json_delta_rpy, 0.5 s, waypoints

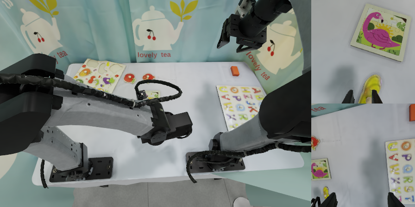R 289 -264 277, 35 5 -94, -19 -97 -13, 63. L 158 8 58, 63 13 -76, 25 -97 5, 23. Camera -104 3 580, 54 -6 -84, -6 -100 3

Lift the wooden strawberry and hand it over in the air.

{"right": {"position": {"x": 26.3, "y": 43.4, "z": -58.9}, "rotation": {"roll": 10.6, "pitch": 18.4, "yaw": -22.1}, "grip": 0.66}, "left": {"position": {"x": 53.8, "y": 92.4, "z": 15.3}, "rotation": {"roll": -14.8, "pitch": 25.5, "yaw": 17.7}, "grip": 0.26}}
